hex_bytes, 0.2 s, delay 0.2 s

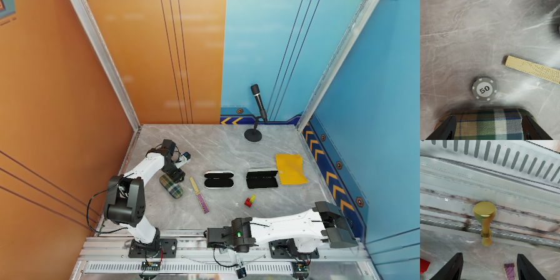R 72 803 151, -8 98 16, -96 -3 -28, 57. L -174 806 453, 19 97 16, 69 -2 -72, 68. Camera 880, 0 76 65, 100 0 0

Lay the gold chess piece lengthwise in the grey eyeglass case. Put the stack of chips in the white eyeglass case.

7FD7FB803800800800642804804805800800800473
